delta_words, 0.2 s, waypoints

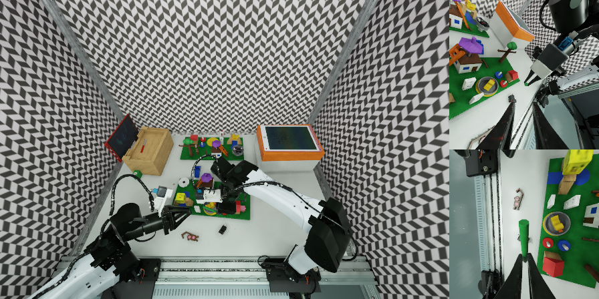R -29 640 221, -38 90 -20, -1 22 98, 7. L -141 598 206, 88 26 41, 47 -67 -58, 26. Camera 795, -1 77 64, 100 1 0

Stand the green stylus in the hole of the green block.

R left 4 up 3 away 1 tipleft 1 close 7 L right 8 up 1 near 1 cw 1 tipright 2 open 1
